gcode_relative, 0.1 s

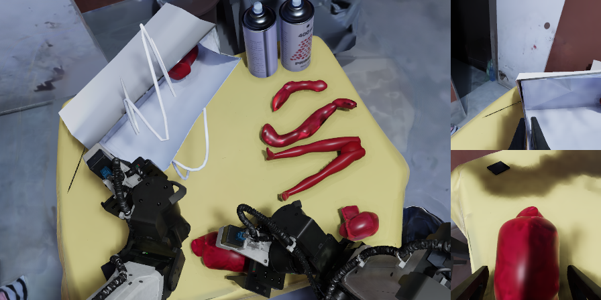R 219 32 30, 33 74 -58, 92 -40 1, 84. L 385 205 183, 86 50 -10, 51 -85 15, 6. Camera 9 -10 861, 45 3 -89, -19 -97 -12

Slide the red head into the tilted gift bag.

T1 G91 G1 X0.0 Y0.0 Z0.0 A-0.2 B0.0 C0.0 S71.1
T2 G91 G1 X0.0 Y0.0 Z0.0 A0.0 B0.0 C0.0 S0.4
